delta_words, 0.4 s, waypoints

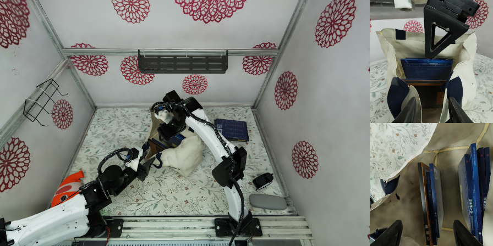R -81 641 462, -43 90 11, 65 22 73, 66. L -155 662 361, 56 17 81, 82 1 -57, 43. Camera 881, 0 77 64, 100 0 0

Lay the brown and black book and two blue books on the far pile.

R left 17 down 18 tipnear 3 cw 2 tipright 4 open 1 L right 0 tipaway 0 close 43
